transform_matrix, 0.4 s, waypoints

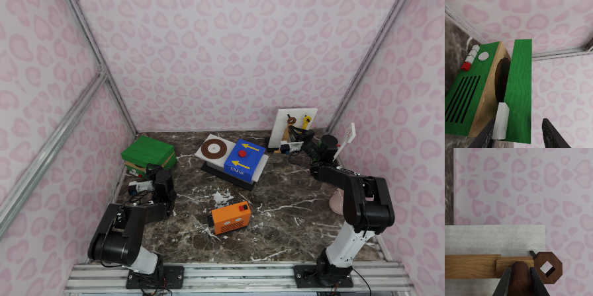R 527 -250 235, 89 45 -1, 2 0 100, 20. L 380 372 140, 77 61 -20, 27 -3 96, 49. Camera -111 64 887, 64 -1 -77, -1 -100 0
right matrix: -0.454 0.018 0.891 0.527 0.891 -0.003 0.454 -0.250 0.011 1.000 -0.014 0.235; gripper: 0.020
left matrix: -0.581 0.273 0.767 0.380 0.792 -0.028 0.610 0.372 0.188 0.961 -0.200 0.140; gripper: 0.049

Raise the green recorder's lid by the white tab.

right matrix: -0.444 0.020 0.896 0.535 0.896 -0.005 0.445 -0.250 0.013 1.000 -0.016 0.234; gripper: 0.008
left matrix: -0.440 0.522 0.731 0.416 0.691 -0.322 0.647 0.360 0.573 0.790 -0.219 0.198; gripper: 0.045
